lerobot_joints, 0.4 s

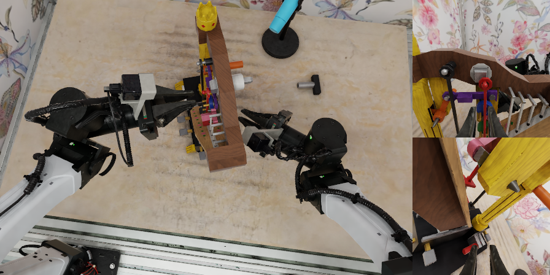R joints 19 99 42 42 -42 -49, 377 -55 156, 46 87 -19, 74 -26 62, 15. L joints -16 86 47 45 54 -4, 347 60 293, 34 -94 6, -94 -34 -1, 14. Camera 159 1 764, 25 4 -97, 13 -99 -1
{"right_j1.pos": 18.8, "right_j2.pos": 98.8, "right_j3.pos": 42.1, "right_j4.pos": 41.7, "right_j5.pos": -42.1, "right_j6.pos": -49.2, "right_grip.pos": 16, "left_j1.pos": -15.9, "left_j2.pos": 85.7, "left_j3.pos": 46.8, "left_j4.pos": 45.0, "left_j5.pos": 53.9, "left_j6.pos": -4.4, "left_grip.pos": 15}

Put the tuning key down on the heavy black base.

{"right_j1.pos": 18.8, "right_j2.pos": 98.8, "right_j3.pos": 42.1, "right_j4.pos": 41.7, "right_j5.pos": -42.1, "right_j6.pos": -49.2, "right_grip.pos": 16, "left_j1.pos": -12.8, "left_j2.pos": 83.9, "left_j3.pos": 43.4, "left_j4.pos": 46.6, "left_j5.pos": 57.3, "left_j6.pos": -5.2, "left_grip.pos": 15}
